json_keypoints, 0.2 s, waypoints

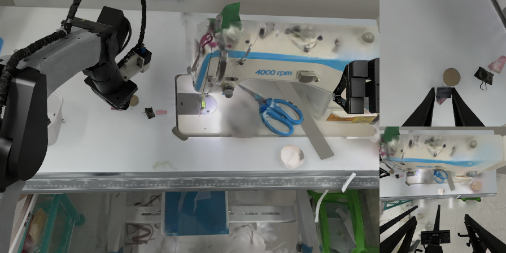R 279 -298 318, 47 -1 -88, 0 -100 0, 89. L 471 88 16, 14 -14 -98, -67 -74 1, 32. Camera 5 2 691, 51 -10 -86, -4 -100 9
{"right": {"points": [222.5, -297.6, 423.8, 278.9, -243.9, 317.5, 278.4, -352.7, 318.0]}, "left": {"points": [454.7, 104.1, 134.1, 454.0, 68.4, 16.7, 488.5, 106.8, 16.2]}}

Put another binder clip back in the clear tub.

{"right": {"points": [232.1, -251.1, 386.3, 287.2, -200.9, 283.2, 305.3, -283.3, 287.4]}, "left": {"points": [452.0, 106.2, 160.8, 468.9, 80.2, 44.4, 482.2, 95.1, 44.7]}}
